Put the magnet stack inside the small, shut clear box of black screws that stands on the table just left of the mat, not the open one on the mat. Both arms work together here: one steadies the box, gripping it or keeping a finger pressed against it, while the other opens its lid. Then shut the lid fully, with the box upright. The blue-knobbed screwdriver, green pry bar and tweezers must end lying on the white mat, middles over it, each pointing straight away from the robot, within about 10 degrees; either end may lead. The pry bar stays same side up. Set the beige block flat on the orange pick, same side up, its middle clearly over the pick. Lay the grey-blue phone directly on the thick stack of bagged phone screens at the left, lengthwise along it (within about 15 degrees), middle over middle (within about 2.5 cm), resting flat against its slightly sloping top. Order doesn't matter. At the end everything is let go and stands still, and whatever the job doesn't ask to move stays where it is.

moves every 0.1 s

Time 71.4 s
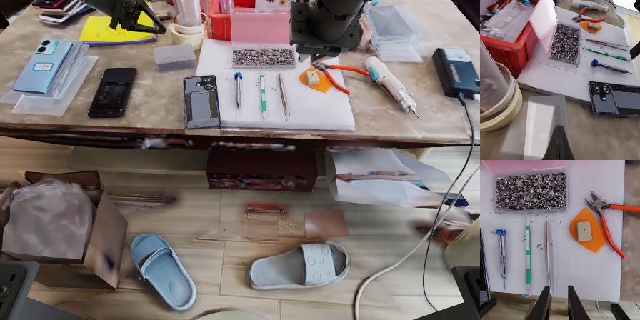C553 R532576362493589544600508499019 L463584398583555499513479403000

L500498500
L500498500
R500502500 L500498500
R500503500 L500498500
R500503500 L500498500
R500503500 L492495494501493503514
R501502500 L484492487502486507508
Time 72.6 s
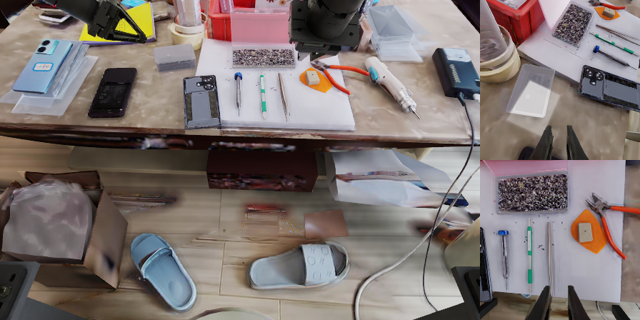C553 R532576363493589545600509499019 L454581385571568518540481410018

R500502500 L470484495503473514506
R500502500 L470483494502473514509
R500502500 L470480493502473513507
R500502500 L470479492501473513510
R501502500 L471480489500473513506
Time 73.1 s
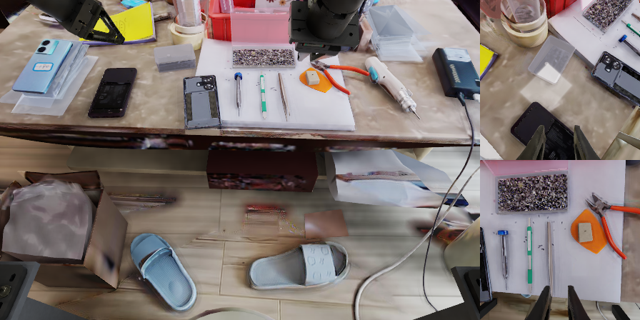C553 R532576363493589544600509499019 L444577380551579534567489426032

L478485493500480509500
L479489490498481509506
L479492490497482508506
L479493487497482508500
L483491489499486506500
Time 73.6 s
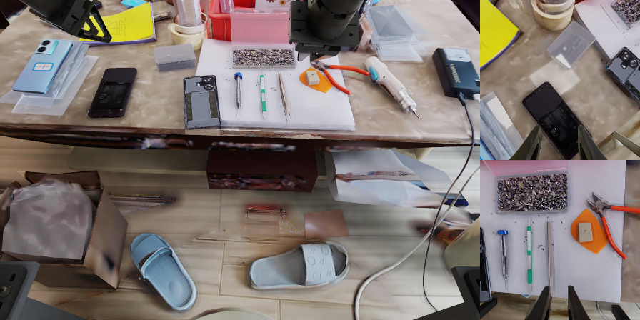C553 R532576363493589544600508499019 L438575377537584539580493440039

L485489491499488505506
L486489492499489505506
L487490492499489505500
L487488492500489505500
L488486493501489504500
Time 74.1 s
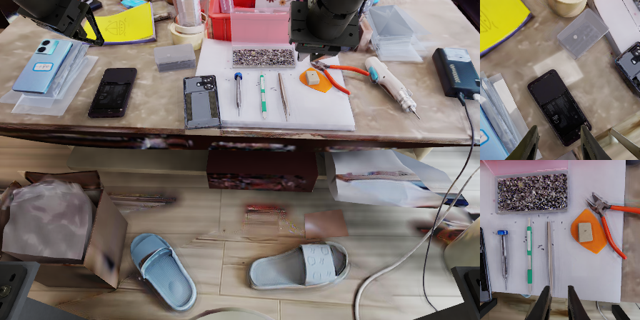C553 R532576363493589544600508499019 L434575374527588539586496450044

L487485493501490504500
L489487494501491504500
L492489496502494503500
L494489498503495502500
L495488499503496501500
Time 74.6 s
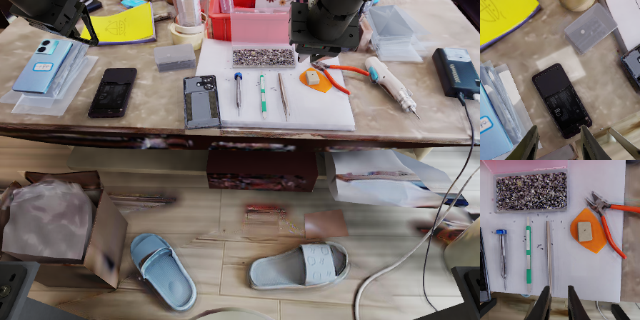C553 R532577362493589544600508499019 L433574373523589539589497455044

L495488499503497501500
L496488499504497501500
L496489500503498501500
L498493500
hold
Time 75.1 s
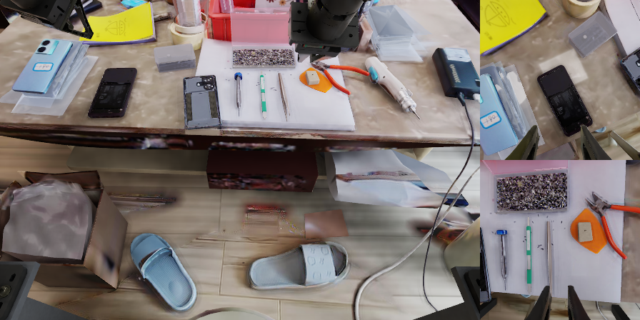C553 R532577362493589544600508499019 L432570373521588542590499457044

L500503500
L500503500
L501502500
L501502500
L500502500
L500502500
L500502501
L500502500
L500502500
L500502501
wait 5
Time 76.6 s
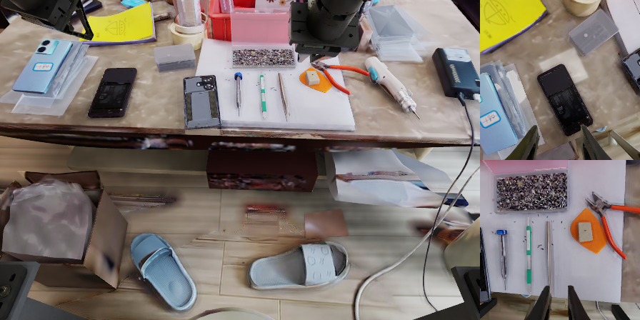C553 R532577362493589544600508499019 L431571372521588542590499457044

hold
hold
hold
hold
hold
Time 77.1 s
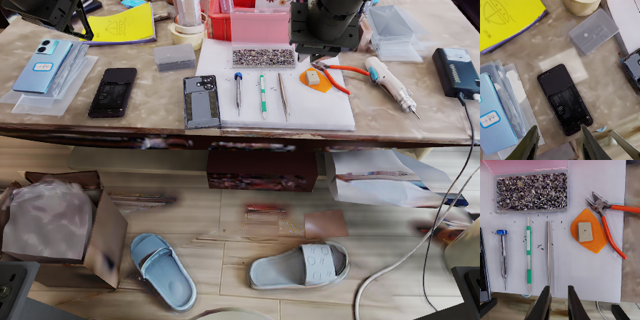C553 R532577362493589544600508499019 L431571372521589542590499457044

done
